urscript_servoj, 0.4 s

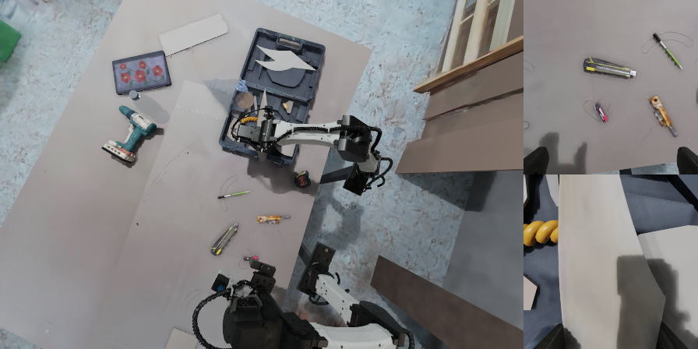R joints 15 125 97 -57 19 84, 435 -168 52, 17 -29 -94, -93 -35 -6, 67. L joints 13 78 99 -83 6 12, 280 278 316, 47 0 -88, -1 -100 0, 94. Camera 337 56 938, 4 -8 -100, -90 -45 0
servoj([0.2638, 2.1788, 1.6871, -0.9895, 0.3374, 1.4703]) # right
rq_move(74) # right
servoj([0.2302, 1.3532, 1.7199, -1.4563, 0.1086, 0.2142]) # left
rq_move(0) # left

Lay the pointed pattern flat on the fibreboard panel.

servoj([0.3195, 2.0583, 1.7506, -1.1602, 0.3289, 1.3938]) # right
rq_move(88) # right
